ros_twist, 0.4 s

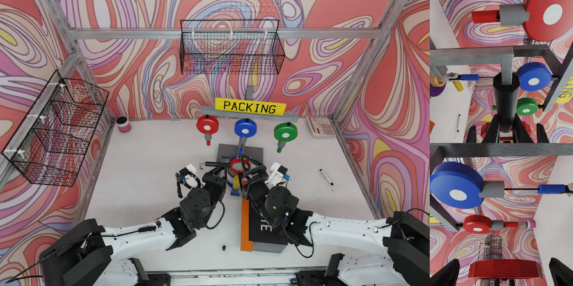R 292 -29 249, 91 41 -1, -1 0 -100, 91. L 290 29 248, 90 -43 -1, 1 -1 100, 14. Camera -114 67 872, 63 -1 -78, -2 -100 0

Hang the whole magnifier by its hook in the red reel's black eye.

right_twist: {linear: {x: -0.001, y: 0.000, z: 0.000}, angular: {x: 0.01, y: 0.00, z: 0.01}}
right_gripper: {position: 0.052}
left_twist: {linear: {x: 0.000, y: 0.000, z: 0.000}, angular: {x: 0.00, y: 0.00, z: 0.00}}
left_gripper: {position: 0.000}
